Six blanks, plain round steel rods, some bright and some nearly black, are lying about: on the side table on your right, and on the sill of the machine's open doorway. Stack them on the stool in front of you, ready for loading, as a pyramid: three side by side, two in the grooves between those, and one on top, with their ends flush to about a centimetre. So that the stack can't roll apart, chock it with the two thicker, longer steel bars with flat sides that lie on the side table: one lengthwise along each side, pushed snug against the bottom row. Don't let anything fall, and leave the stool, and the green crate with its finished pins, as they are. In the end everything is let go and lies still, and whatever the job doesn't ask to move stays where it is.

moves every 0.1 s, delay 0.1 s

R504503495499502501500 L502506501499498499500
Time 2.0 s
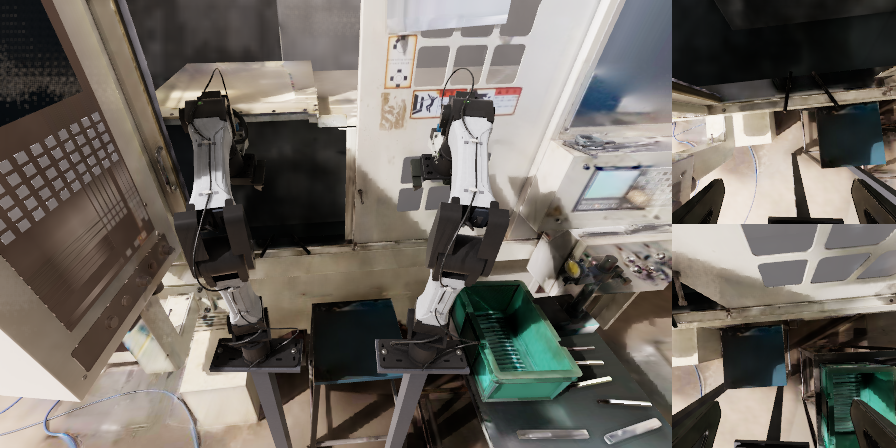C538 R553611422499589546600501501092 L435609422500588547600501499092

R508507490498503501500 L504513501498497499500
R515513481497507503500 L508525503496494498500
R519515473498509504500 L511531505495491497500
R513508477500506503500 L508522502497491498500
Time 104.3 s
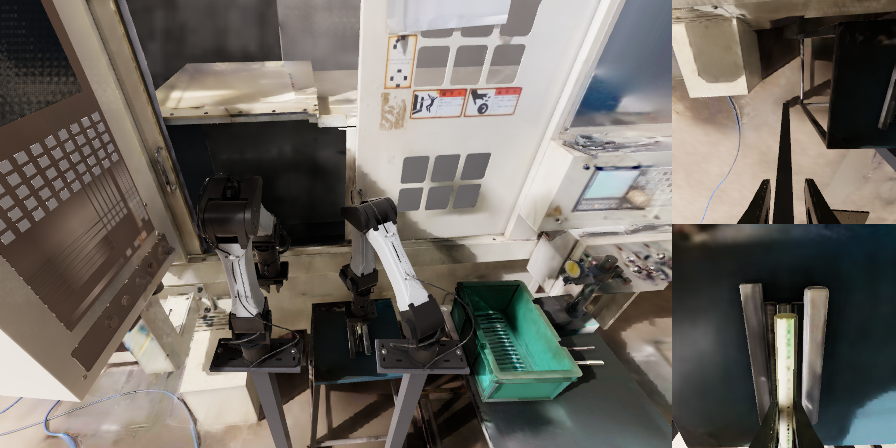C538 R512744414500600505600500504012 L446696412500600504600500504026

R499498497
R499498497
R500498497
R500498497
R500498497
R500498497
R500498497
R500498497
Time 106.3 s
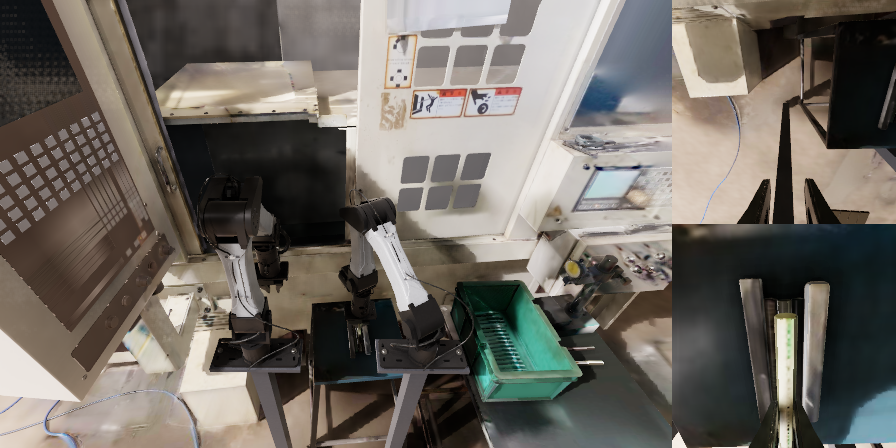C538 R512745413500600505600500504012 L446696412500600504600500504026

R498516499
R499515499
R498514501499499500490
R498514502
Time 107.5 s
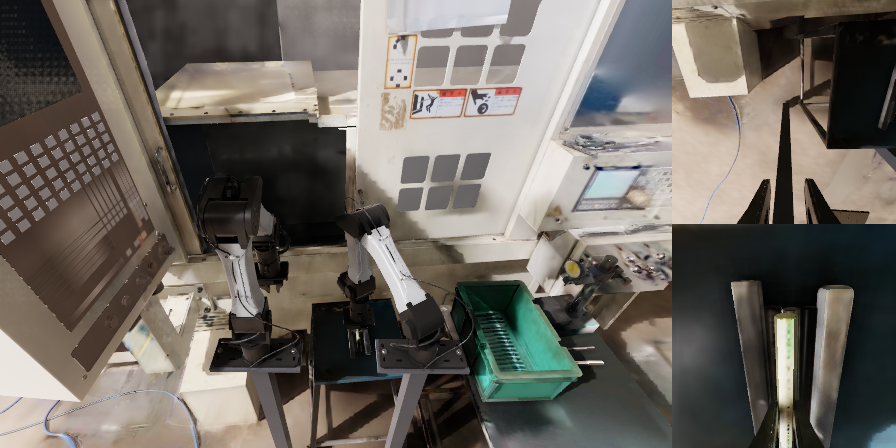C538 R511752414500600505600500505012 L446696412500600504600500504026

R499505499
R500504499
R500504499
R500504499
R500504499
R500504499
R500504499
R500504499
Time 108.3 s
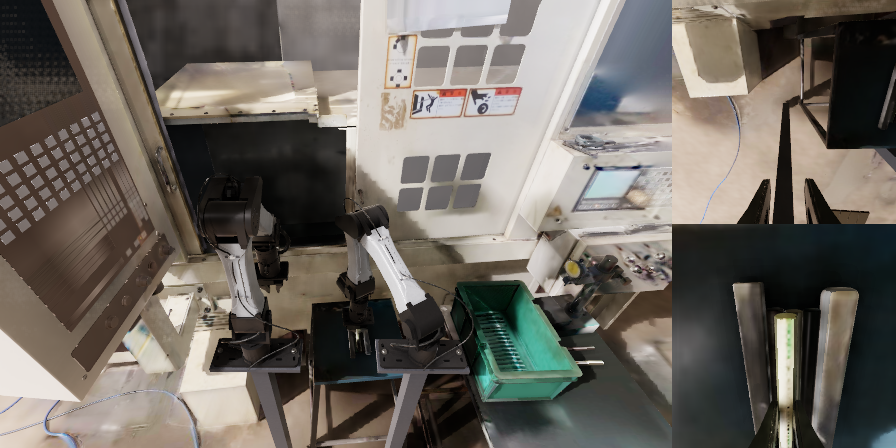C538 R511753414500600505600500505012 L446696412500600504600500504026

R500503499
hold
hold
hold
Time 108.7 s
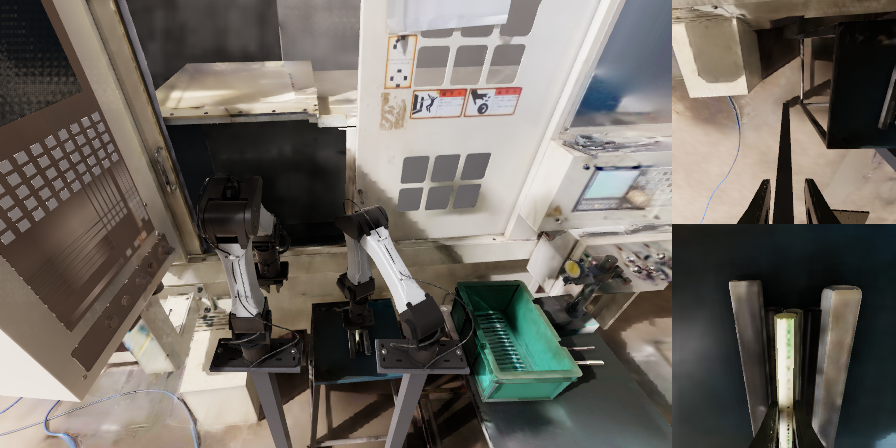C538 R511754413500600505600499505012 L446696412500600504600500504026

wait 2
R499500500500499500519
R499500500500499500519
R500500500500499500514
hold
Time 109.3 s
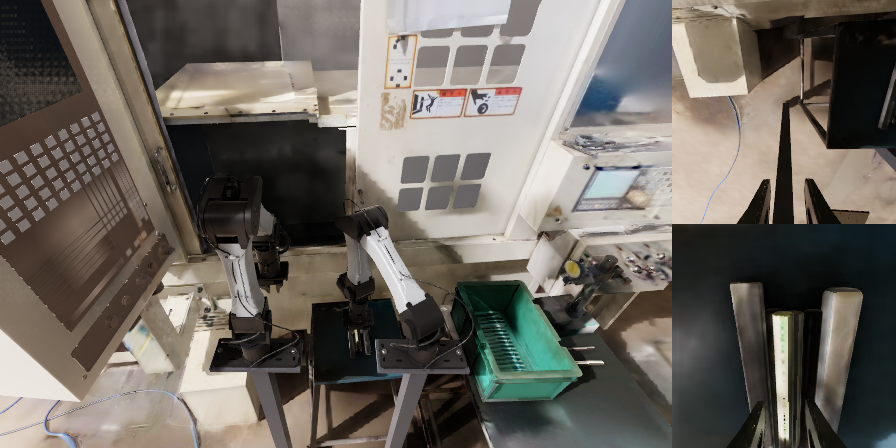C538 R511754414500600505600500505029 L446696412500600504600500504026

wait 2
R496491506502499501500
R492483514504499503500
R501467504501502501500
R510452494498504500500
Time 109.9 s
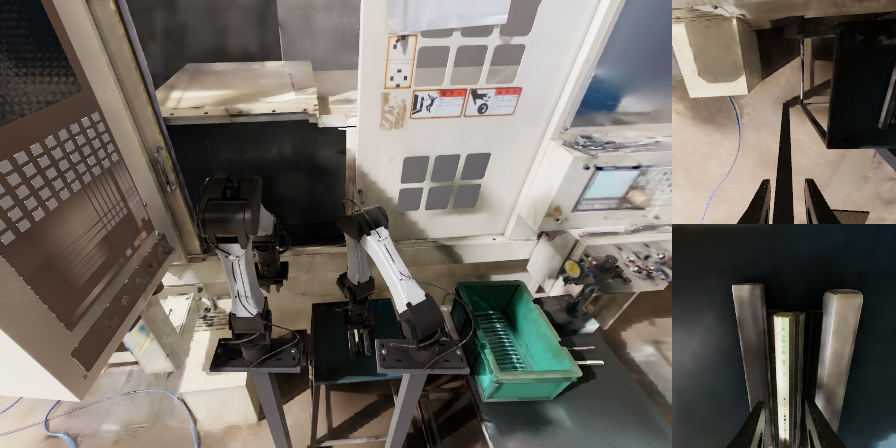C538 R511752414500600505600500505029 L446696412500600504600500504026

R522440489496509499500
R528438491496513500500
R536439493496519501500
R539442493496521501500
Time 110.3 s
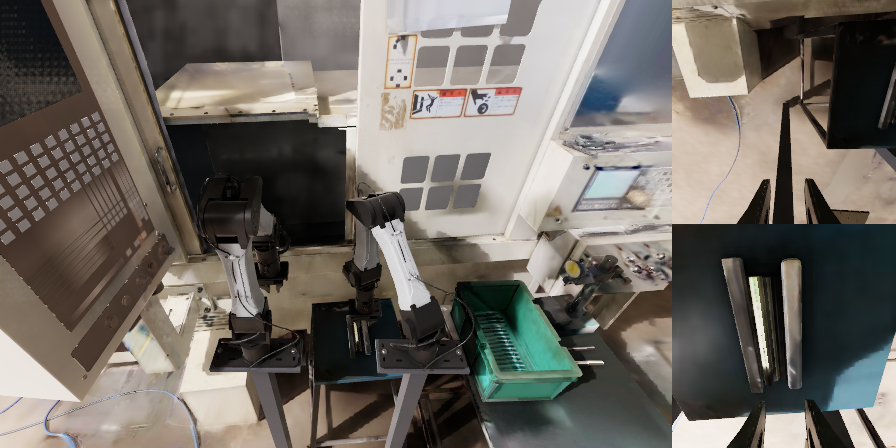C538 R518735409504600498600496499029 L446696412500600504600500504026

R542445489497522501500
R542447487497522501500
R544449486498523500500
R545451486499523500500
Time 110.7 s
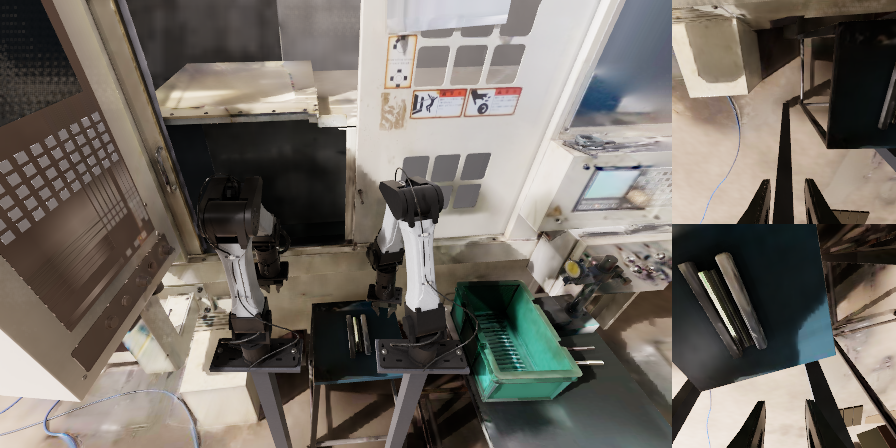C538 R534714404504599490596493473029 L446696412500600504600500504026

R546453484500522499500
R547454482500522499500
R548456480500521498500
R549458480500520497500
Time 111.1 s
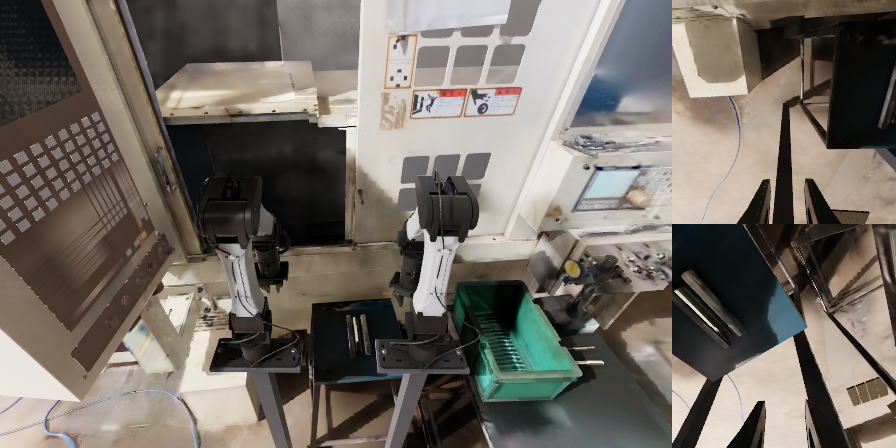C538 R547700399501599486587492451029 L446696412500600504600500504026

R550460482501519496500
R552460486503518495500
R549465489503516494500
R545471489503514494500
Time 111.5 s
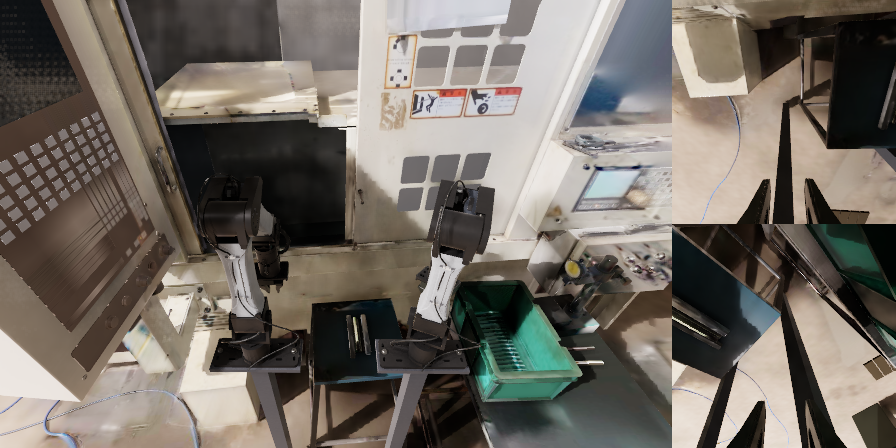C538 R562688391498599484571490431029 L446696412500600504600500504026

R540476489502512495500
R540477487501512495500
R542477486501512494500
R541479486501511494500
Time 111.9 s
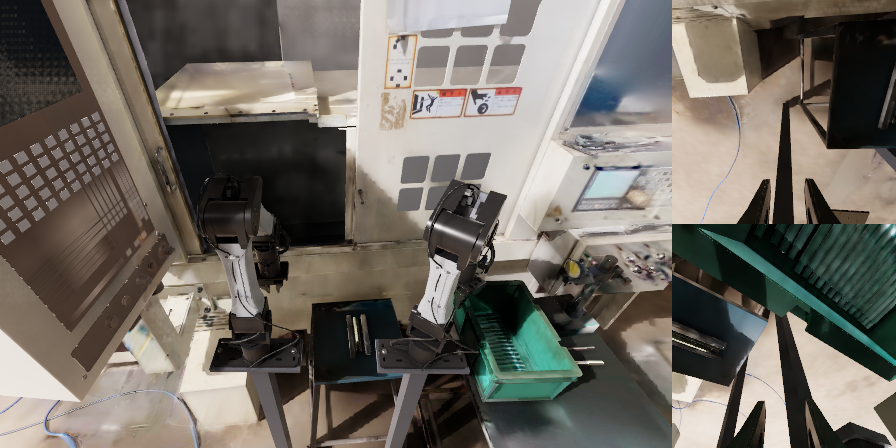C538 R575681387497599484558489420029 L446696412500600504600500504026

R541481484500511495500
R542482482500511495500
R541485482500511496500
R540487481499511496500
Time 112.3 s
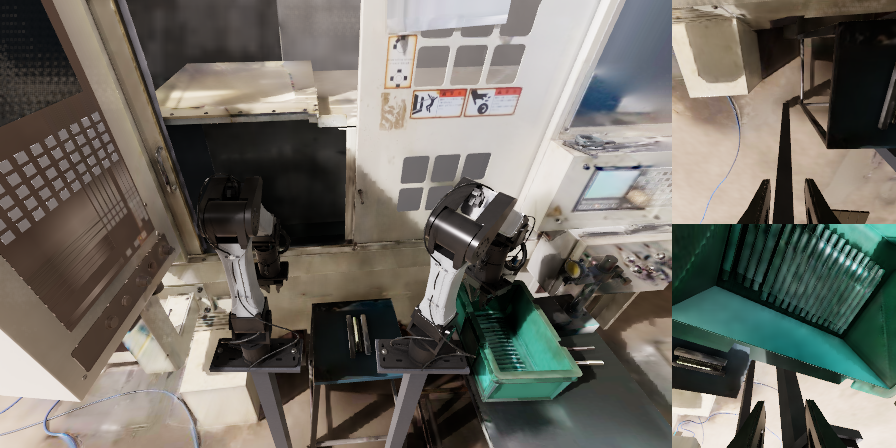C538 R588676383500599487545488411029 L446696412500600504600500504026

R541489481499511496500
R540489482500511496500
R540490482500510497500
R541491482500510496500
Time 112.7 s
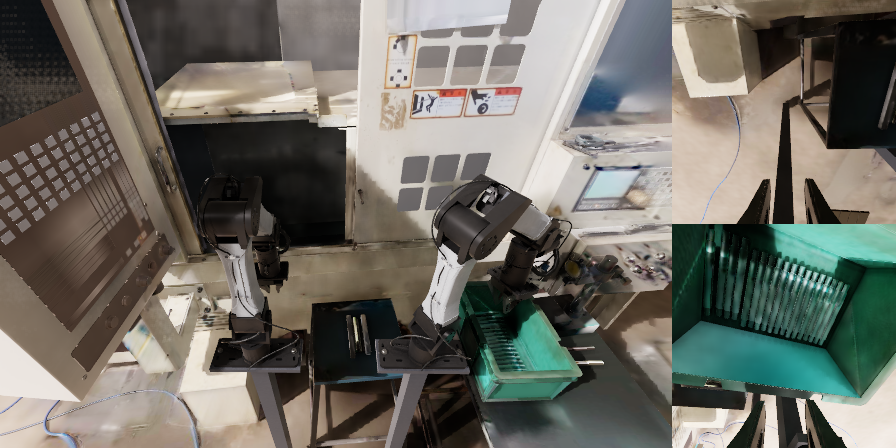C538 R601674378501599488532488406029 L446696412500600504600500504026

R540493482500510497500
R540495482500509497500
R542497482501509497500
R540498483501508497500
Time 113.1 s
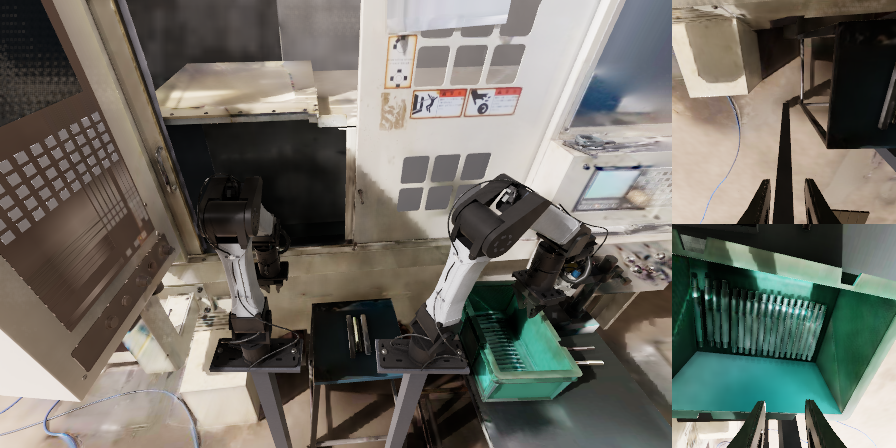C538 R615673372502599489520489403029 L446696412500600504600500504026

R541501484501508497500
R542504486501507497500
R541506486501507498500
R540510487501506499500
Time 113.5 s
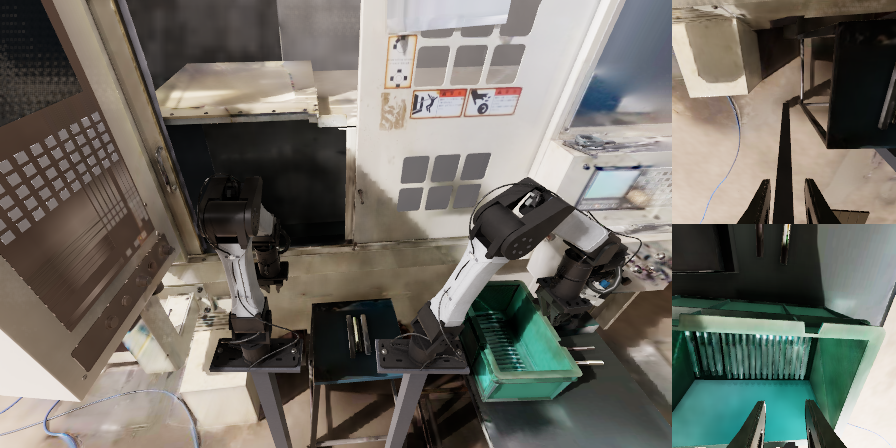C538 R627675369503599489513489401029 L446696412500600504600500504026

R541512488502506499500
R538514490502505499500
R538516492503505498500
R537519495503504498500
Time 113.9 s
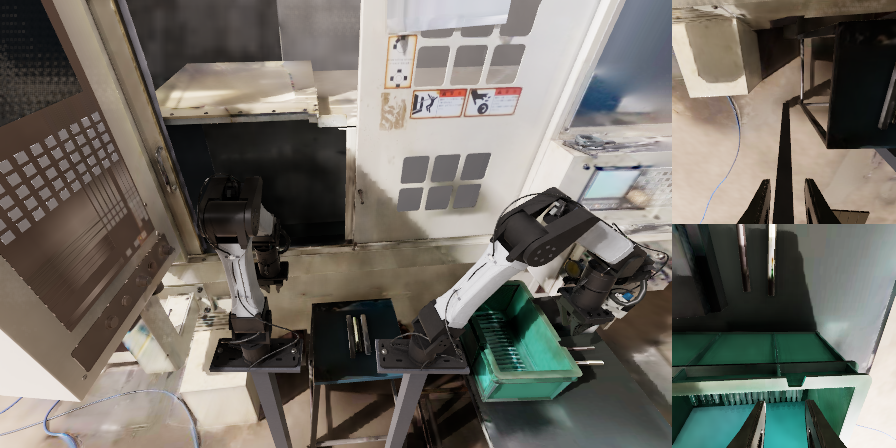C538 R639680365502599489507489401029 L446696412500600504600500504026

R536519496503504499500
R534522499504503499500
R533524502505502498500
R531524503505502498500
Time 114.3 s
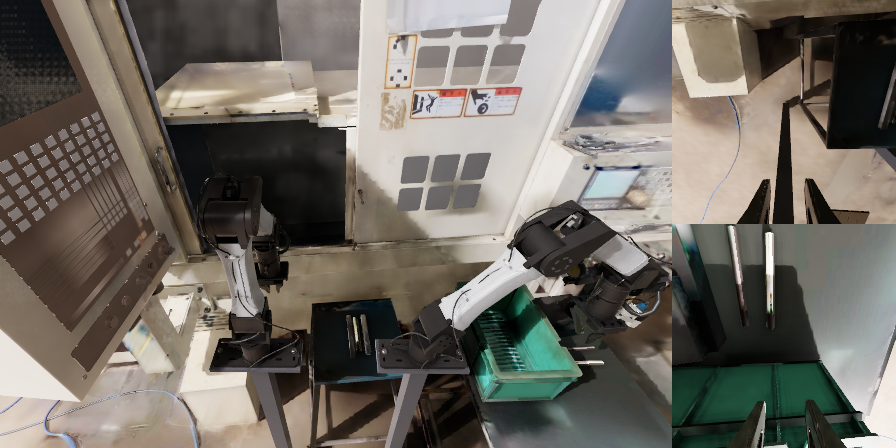C538 R652690366504600491504491400029 L446696412500600504600500504026

R529526505505501498500
R528527507506501498500
R525526506505501498500
R517518504504501499500
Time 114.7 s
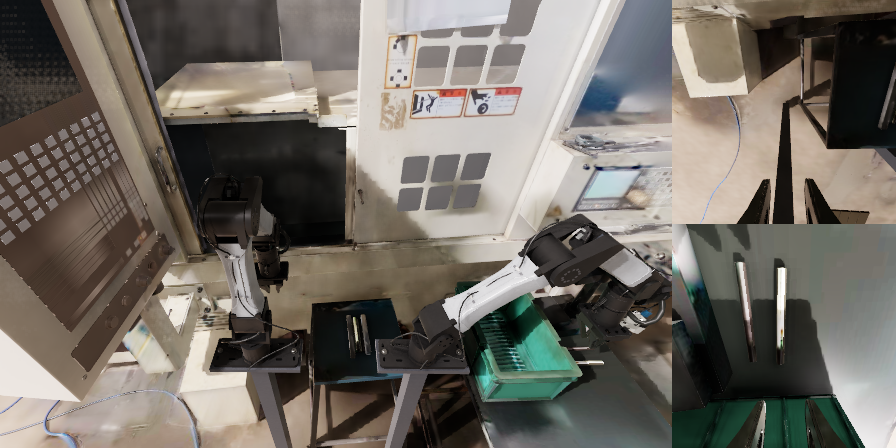C538 R661700369505600495504495400029 L446696412500600504600500504026

R513515502504501499500
R512513502504501499500
R511514501503501499500
R509514500503501500500
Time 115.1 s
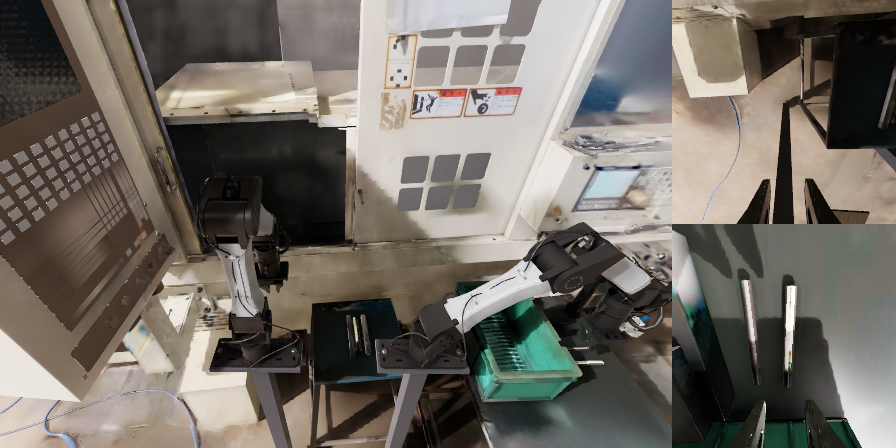C538 R664705370506600497504497400029 L446696412500600504600500504026

R507510500
R507507499
R506506498
R506507498
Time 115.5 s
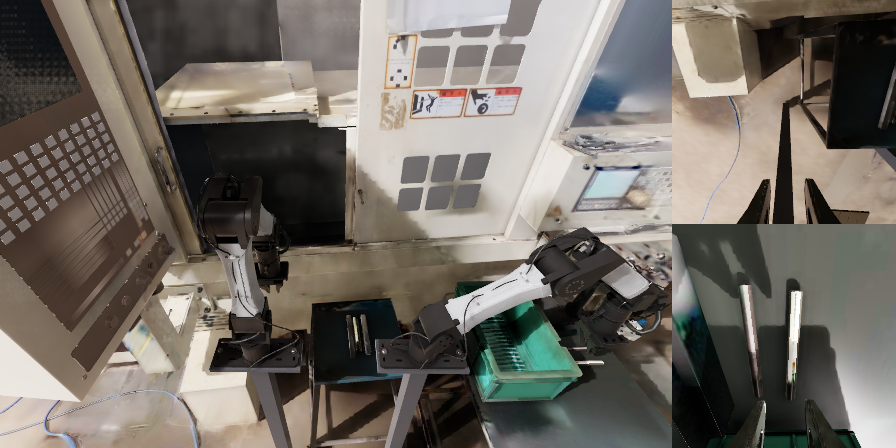C538 R665709370506600498504498400029 L446696412500600504600500504026

R505509497
R504508497
R504506497
R504503497
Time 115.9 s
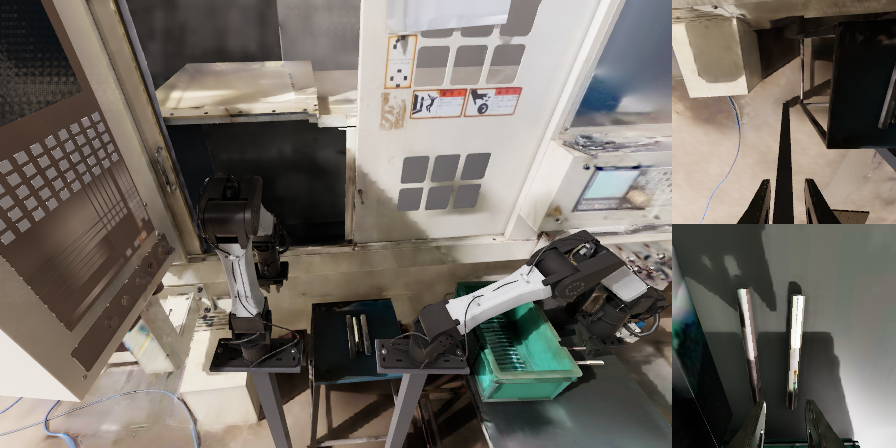C538 R665711370505600498504498400029 L446696412500600504600500504026

R504501497
R504501497
R504500497
R504500497
R504500497
R504500497
R503501497
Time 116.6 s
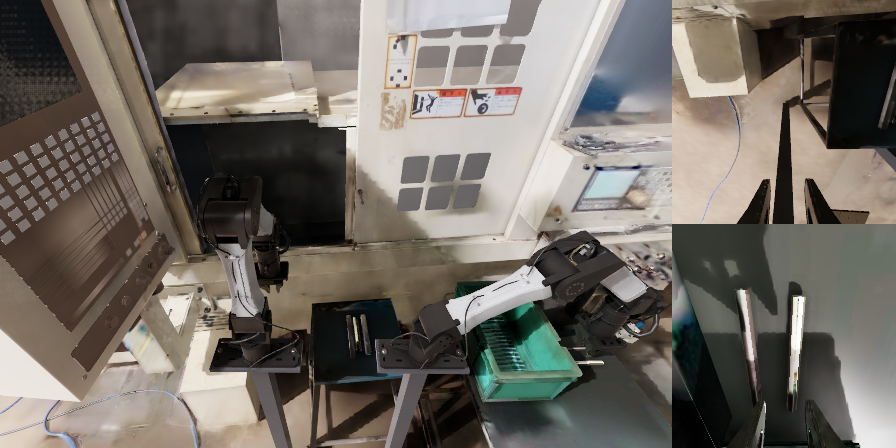C538 R666711371506600498504498400029 L446696412500600504600500504026

R502501496
R502501496
R501501496
R501501496
R501501496
R501501496
R501501496
R501501497
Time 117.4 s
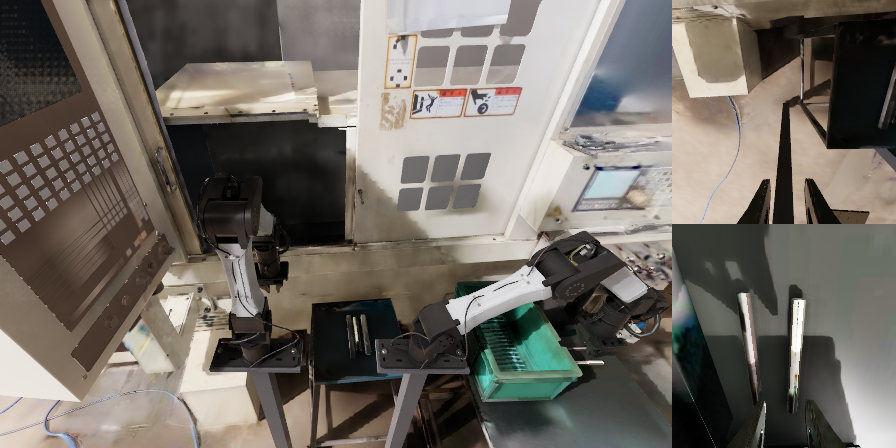C538 R666711370506600499504498400029 L446696412500600504600500504026

R501501498
hold
R501500498
R501500498
R501500498
R501500498
R501500498
R501500498
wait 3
R502510498501501500500
R503518497
R501523496500502501500
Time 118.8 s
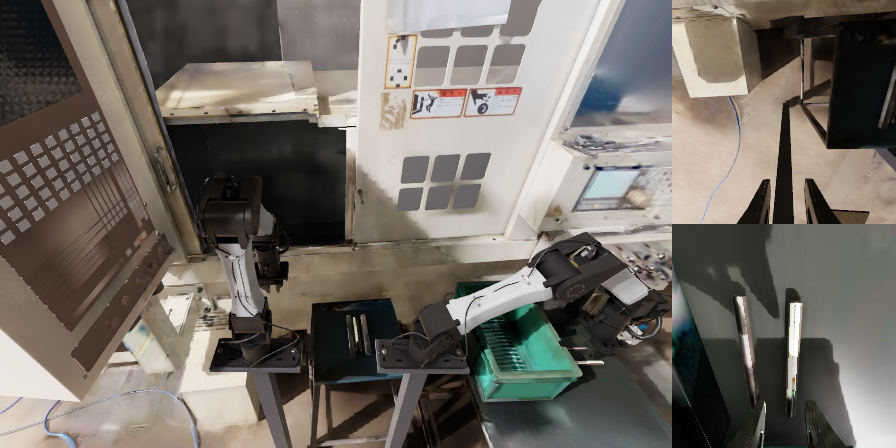C538 R667713370507600499503499400029 L446696412500600504600500504026

R499517497
R501512498
R504508498
R504508498
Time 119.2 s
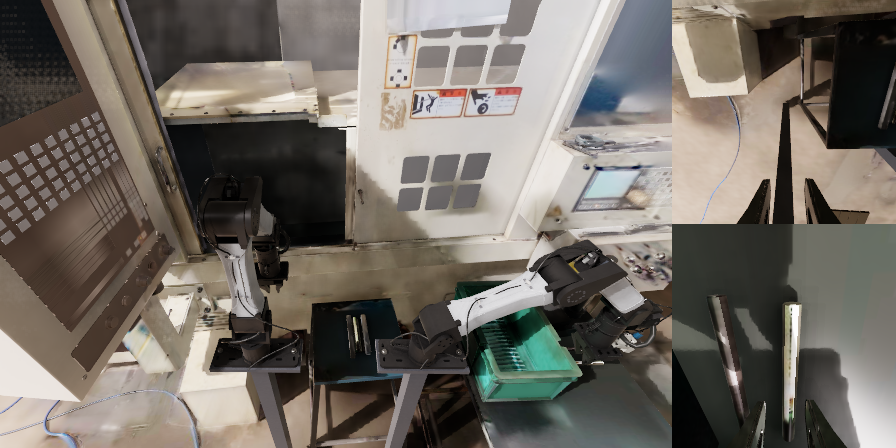C538 R666719369505600499503499400029 L446696412500600504600500504026

R501509497
R501509498
R501506498
R501506498500501500500
